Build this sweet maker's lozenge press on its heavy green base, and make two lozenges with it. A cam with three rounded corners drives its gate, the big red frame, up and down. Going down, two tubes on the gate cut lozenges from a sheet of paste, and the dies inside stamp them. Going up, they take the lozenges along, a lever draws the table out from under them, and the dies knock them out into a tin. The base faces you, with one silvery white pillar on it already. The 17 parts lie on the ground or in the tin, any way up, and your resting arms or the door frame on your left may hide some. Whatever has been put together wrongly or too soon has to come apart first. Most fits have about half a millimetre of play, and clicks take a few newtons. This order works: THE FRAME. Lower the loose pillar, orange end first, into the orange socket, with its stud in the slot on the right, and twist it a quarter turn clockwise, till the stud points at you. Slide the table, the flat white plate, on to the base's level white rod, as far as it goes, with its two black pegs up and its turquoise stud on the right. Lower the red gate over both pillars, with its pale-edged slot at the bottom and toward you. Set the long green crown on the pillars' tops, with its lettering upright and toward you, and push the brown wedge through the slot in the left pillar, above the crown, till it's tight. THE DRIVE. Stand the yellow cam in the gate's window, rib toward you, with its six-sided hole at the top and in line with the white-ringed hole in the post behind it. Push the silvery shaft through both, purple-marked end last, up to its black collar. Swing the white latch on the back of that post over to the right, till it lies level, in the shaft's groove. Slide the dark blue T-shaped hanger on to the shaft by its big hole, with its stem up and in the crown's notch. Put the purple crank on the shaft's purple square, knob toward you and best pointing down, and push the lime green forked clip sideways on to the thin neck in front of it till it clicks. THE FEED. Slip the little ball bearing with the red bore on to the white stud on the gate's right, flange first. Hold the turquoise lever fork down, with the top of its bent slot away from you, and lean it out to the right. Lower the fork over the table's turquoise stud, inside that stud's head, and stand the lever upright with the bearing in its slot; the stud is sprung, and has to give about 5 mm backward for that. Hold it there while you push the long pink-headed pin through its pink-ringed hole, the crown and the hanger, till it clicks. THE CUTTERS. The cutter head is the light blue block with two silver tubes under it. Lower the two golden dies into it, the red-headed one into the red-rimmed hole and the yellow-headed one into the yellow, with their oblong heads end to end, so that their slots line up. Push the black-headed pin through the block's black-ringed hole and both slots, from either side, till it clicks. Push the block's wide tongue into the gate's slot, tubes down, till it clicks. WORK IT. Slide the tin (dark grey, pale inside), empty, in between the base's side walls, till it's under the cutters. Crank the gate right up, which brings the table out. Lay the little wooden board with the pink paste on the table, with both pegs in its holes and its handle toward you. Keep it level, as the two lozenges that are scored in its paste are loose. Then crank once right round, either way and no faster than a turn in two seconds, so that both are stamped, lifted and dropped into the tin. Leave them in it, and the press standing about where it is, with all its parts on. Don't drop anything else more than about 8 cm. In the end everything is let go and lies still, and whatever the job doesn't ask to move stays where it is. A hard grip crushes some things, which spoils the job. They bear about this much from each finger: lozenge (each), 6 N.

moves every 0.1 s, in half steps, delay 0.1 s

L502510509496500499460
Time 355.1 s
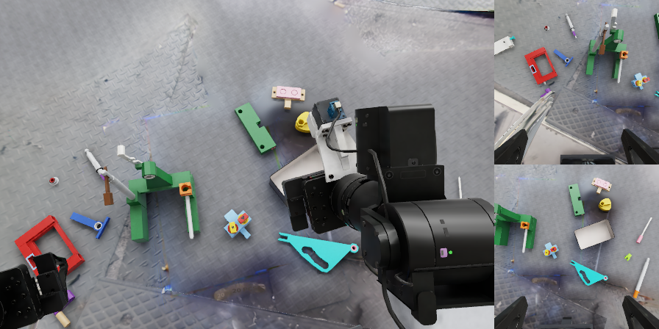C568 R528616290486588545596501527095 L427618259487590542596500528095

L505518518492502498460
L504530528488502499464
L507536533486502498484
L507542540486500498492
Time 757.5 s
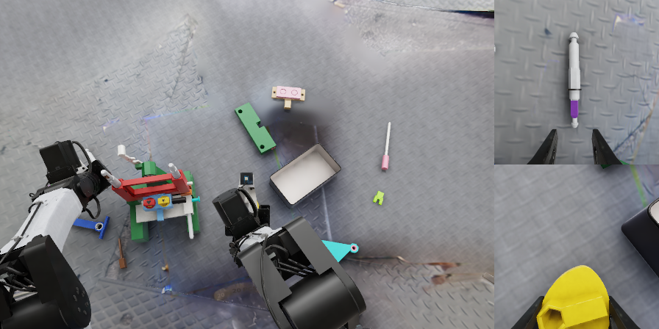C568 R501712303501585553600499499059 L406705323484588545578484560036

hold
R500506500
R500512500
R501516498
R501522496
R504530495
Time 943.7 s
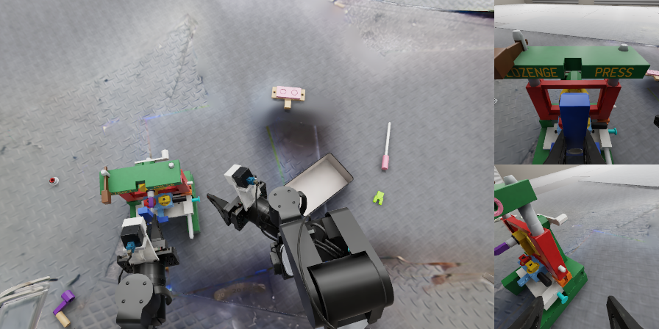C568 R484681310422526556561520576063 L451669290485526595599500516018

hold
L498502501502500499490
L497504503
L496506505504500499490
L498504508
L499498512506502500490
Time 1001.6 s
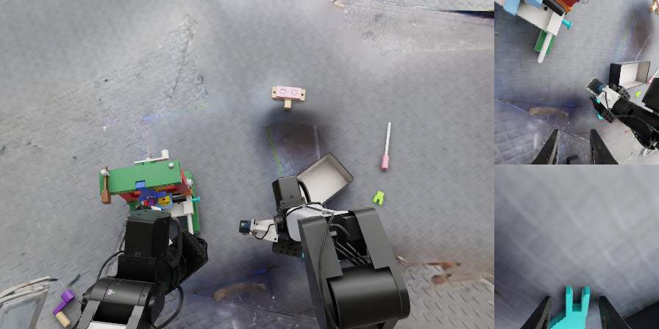C568 R525717285500600502516498599038 L477667274529588537573455551032

R501500504502500501472
R498498506502502501482
R499498504502502501482
R499500504502500501482
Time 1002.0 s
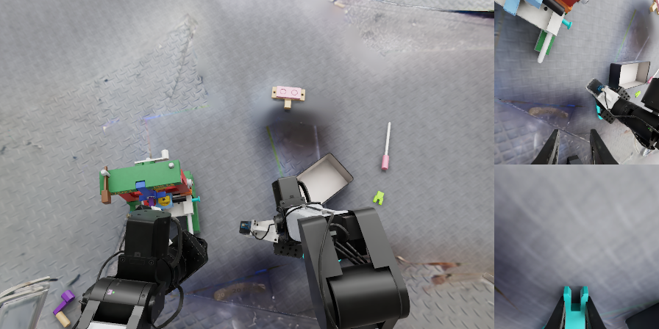C568 R526717285500600501516499599020 L477667274529588537573455551032

R499500504
R499498504
R499500504
R499498504
R499498504
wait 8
R499484504
R497468503
R497454503
R496444501
R492446500494514507490
R488454499490528514490
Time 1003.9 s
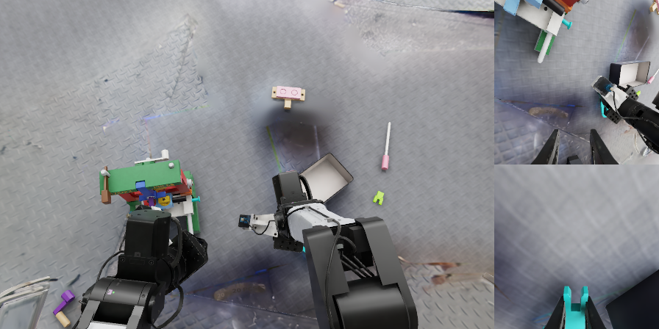C568 R525711290499600508516493598020 L477667274529588537573455551032

R484460499486540519490
R480460498485548523490
R480458498482552526490
R482456499482552526490
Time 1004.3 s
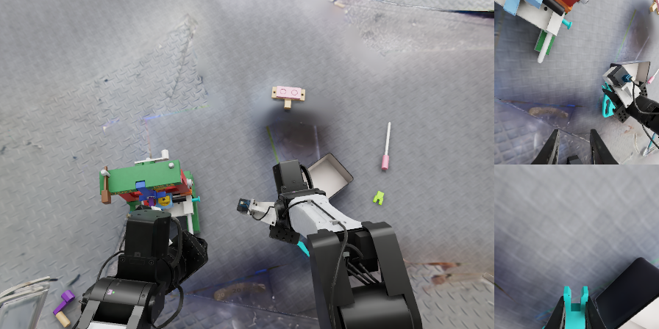C568 R522707294494599508532495595020 L477667274529588537573455551032

R480454498480552527490
R481454495480552527490
R479452492477552529490
R480452490477552529490
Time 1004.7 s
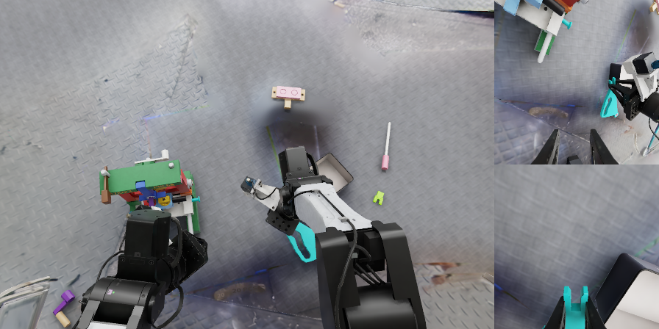C568 R520702298484599507554503584020 L477667274529588537573455551032

R480450490475552528490
R480450490475552530490
R480452488471552529490
R481452486469552529490
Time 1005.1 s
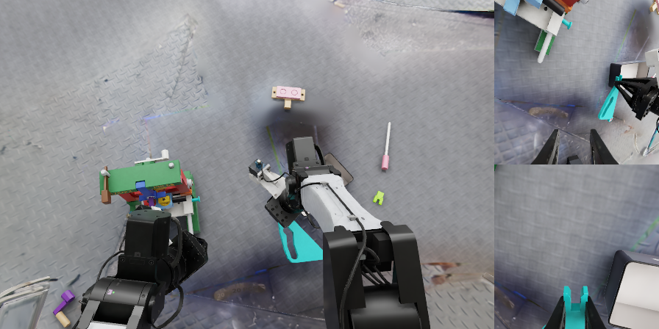C568 R519697300475597506572515568020 L477667274529588537573455551032

R480456484467550528490
R480460482465550529490
R481464478463548529490
R481468478461548528490
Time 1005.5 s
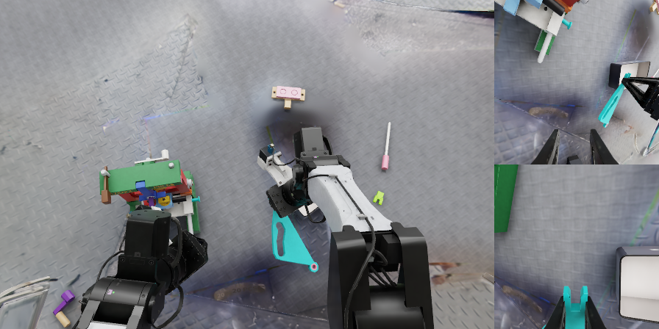C568 R517692303466594504583528548020 L477667274529588537573455551032

R480474476459548528490
R480478476454548529490
R480478474452546528490
R482476476452546528490
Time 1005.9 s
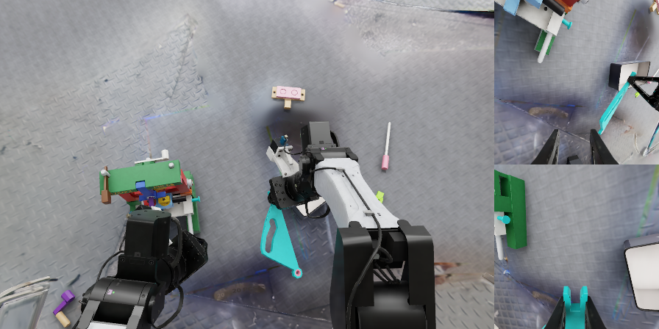C568 R516688304458591502588541525020 L477667274529588537573455551032

R482474476452546528490
R482476474451546527490
R482476476451544527490
R482476476449544527490
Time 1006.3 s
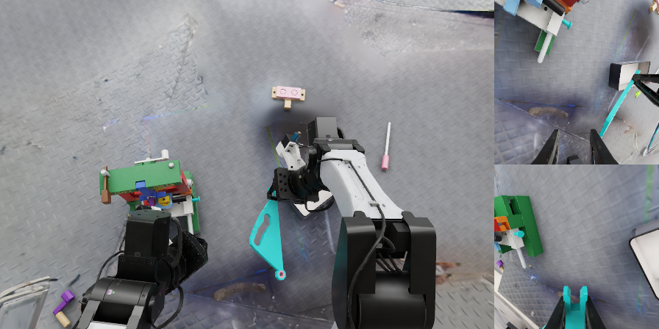C568 R515686304449586498586551500020 L477667274529588537573455551032

R482474476449542527490
R482474476449542527490
R484474477447542526490
R483474479445542526490
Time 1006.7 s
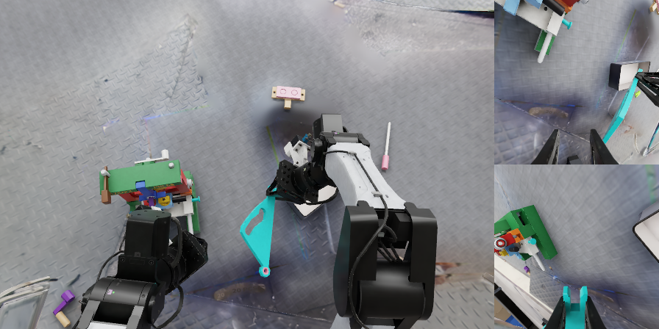C568 R514684305441580494578555472020 L477667274529588537573455551032

R485474481445542526490
R485472479445542526490
R485472479443542525490
R485470479442542527490
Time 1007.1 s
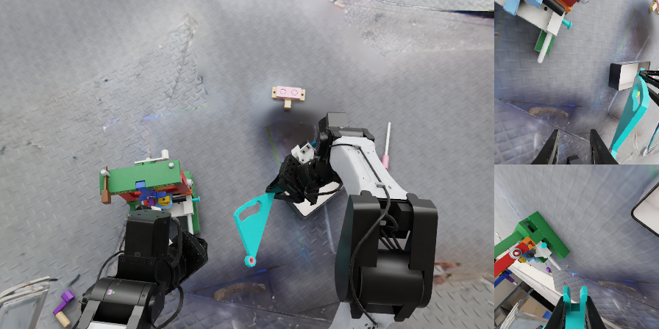C568 R514683306435575492569554451020 L477667274529588537573455551032

R484470483442540527490
R486470484442540527490
R488470484440540527490 L507496506515498504500
R488470484440540527490 L511492512529494508500
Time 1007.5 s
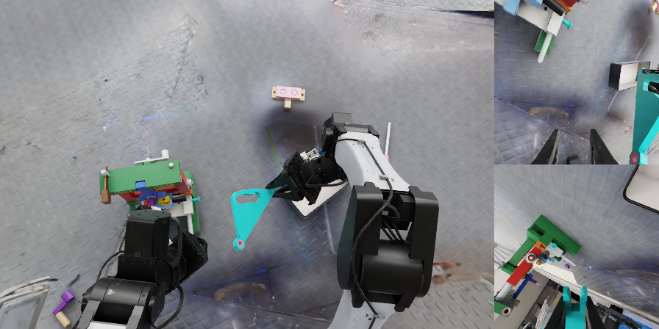C568 R513682307428569490554547431020 L477667274529588537573455551032

R487468486438538526490 L517482520542492512500
R489468488438538526490 L519464537552488513500
R488468490438538526490 L519456549556484514500
R491468489438538528490 L520456554559480513500
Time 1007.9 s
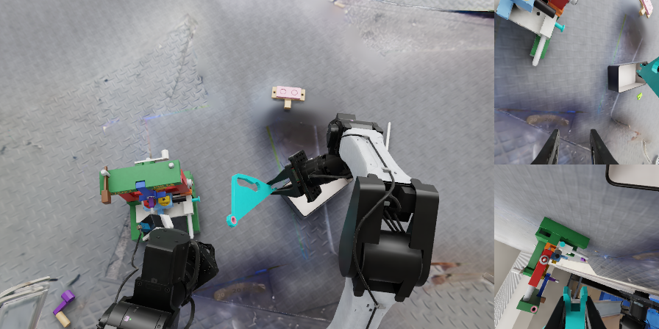C568 R513681308422562490539535415020 L481668272523584549577453543032

R490470485450530523490 L520454554559478513500
R490470485461520520490 L520448555561478511500
R488472482472512517490 L523440559562478509500
R490474483477510514490 L525436559564478508500
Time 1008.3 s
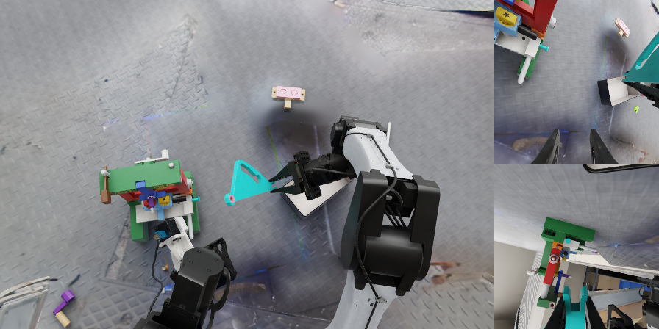C568 R513680308418556490527523407020 L486667276515572567580452535032

R490476483480508513490 L527436558564478508500
R490478483480508513490 L528440556562478507500
R492480483482506512490 L528440554562478507500
R496486484485504508490 L527434549562478507500
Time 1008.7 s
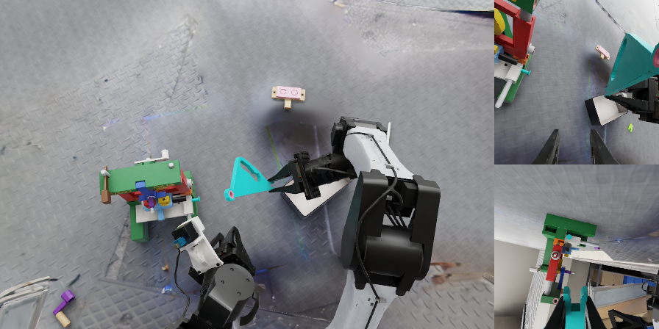C568 R512678308416553490524521405020 L493663282507554584583450526032

R498490487488502505490 L516438540549482504500
R498496491493500502490 L513438535546484501500
R499498496 L512442530543486502500
L514456525537488502500
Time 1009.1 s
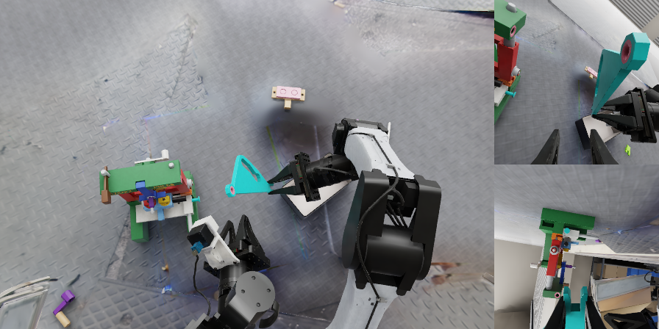C568 R512677306414550489522516404020 L497659287500536593584449520032

L516464517534490504500
L512460516533490501500
L513460514533492501500
L507464510527492499500
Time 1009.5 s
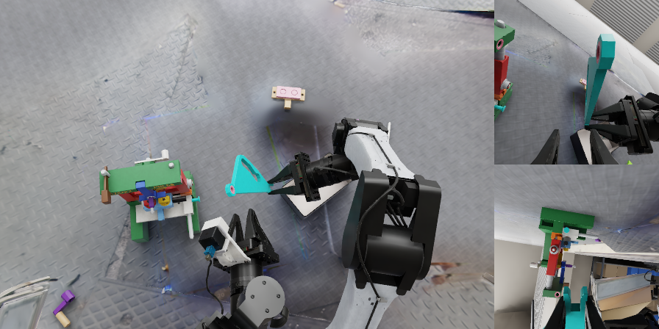C568 R512676306414550489522515404020 L500657289496524597585451516032

L507466510525492501500
L510468509527494501500
L510474509523494500500
L507474506517496499500
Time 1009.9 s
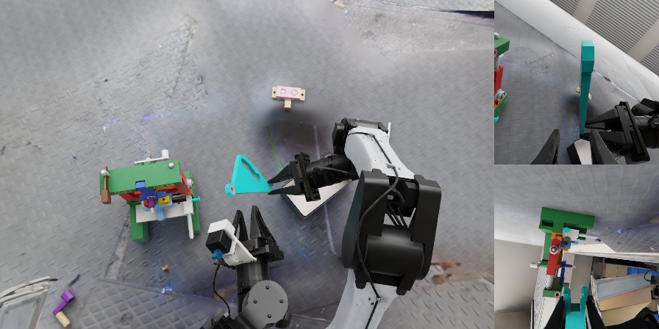C568 R512676306414550489522515404020 L501656291493515599587452513032

L503470503514496496500
L501472502512498495500
L503478503510498495500
L503482503507500496500
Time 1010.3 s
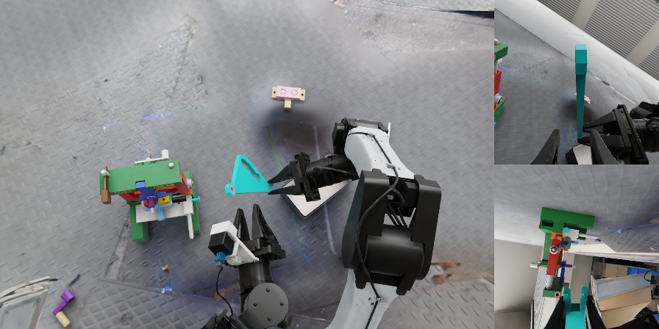C568 R512676306414550489522515404020 L502655291492511599587451512032

L504488501
L504494501
L502496501
hold
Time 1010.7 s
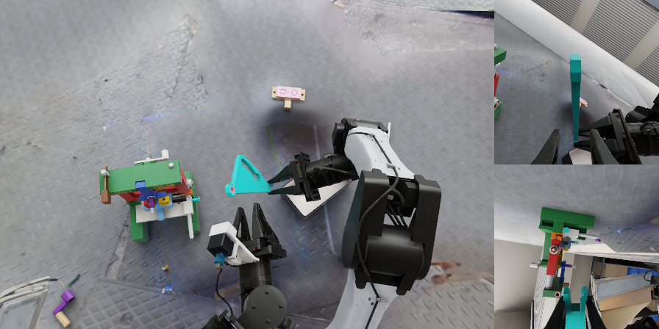C568 R512676306414550489522515404020 L502653291492508599586450511032

hold
hold
L502502515502500501500
L502504528504498501500
L504504538
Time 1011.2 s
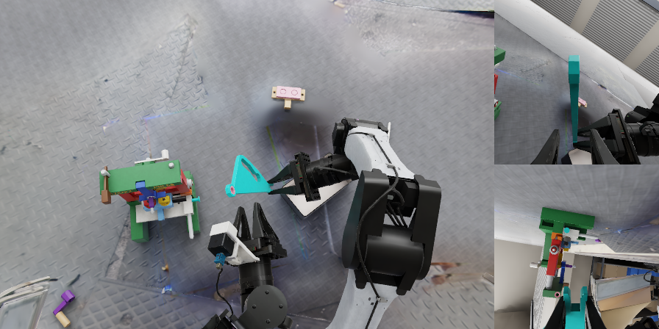C568 R512677306414550489522516404020 L502653292492508599586450511032

L500502537506500500500
L495496532507500498500
L497496526
L500494523
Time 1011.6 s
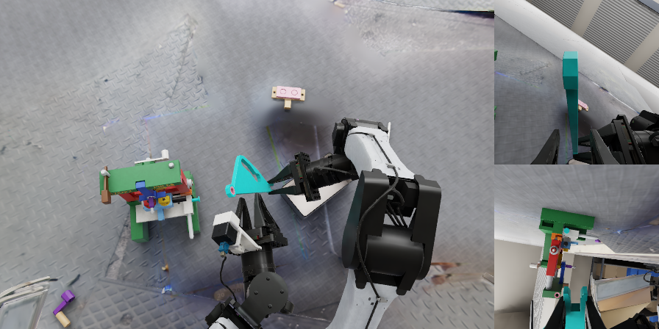C568 R512677306414550489522516404020 L502655297490506599586451512032

L500494521
L498496520
L498500522
L496502522
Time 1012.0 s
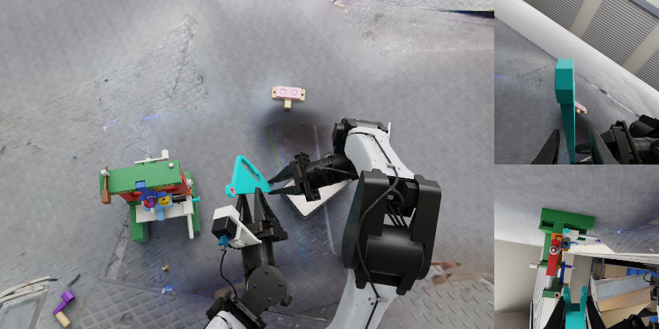C568 R512677306414550489522516404020 L502654299490504599586450511032

L498502516
L499504510
L500504506
L498504506
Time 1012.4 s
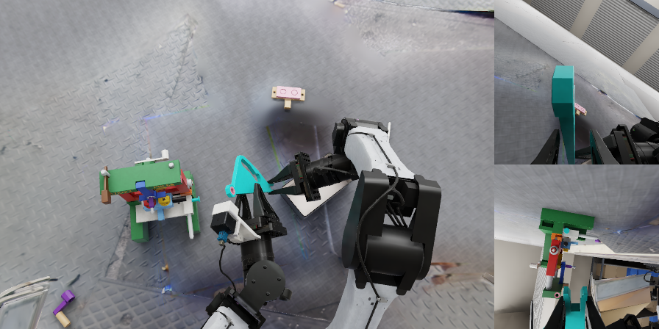C568 R512677306414550489522516404020 L502653301490504599586449511032

L498504506
L498502506
L499502504
hold
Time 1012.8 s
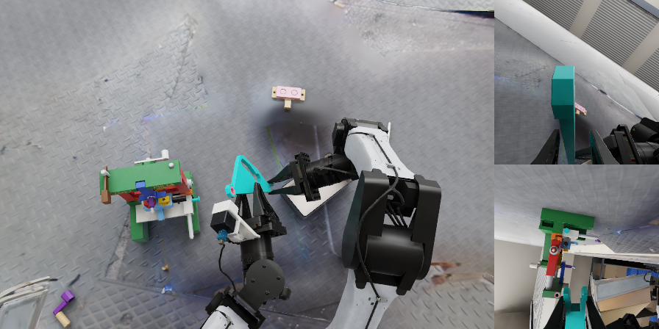C568 R512677306414550489522516404020 L502654301491504599586449510032

hold
hold
hold
L495506503499500502468
